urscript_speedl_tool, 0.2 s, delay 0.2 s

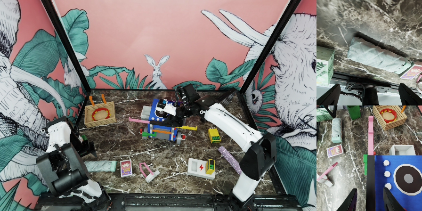R 34 656 444, -70 71 11, 16 1 99, 39. L -349 784 298, 17 97 -18, 88 -7 48, 87. Camera 888, 0 77 63, 100 -1 0

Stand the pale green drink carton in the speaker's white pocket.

speedl(in_tool([0.000, 0.000, 0.000, 0.00, 0.00, 0.00]), a=5) # right
rq_move(147) # right
speedl(in_tool([-0.030, -0.090, 0.014, 0.27, 0.03, 0.26]), a=5) # left
rq_move(19) # left
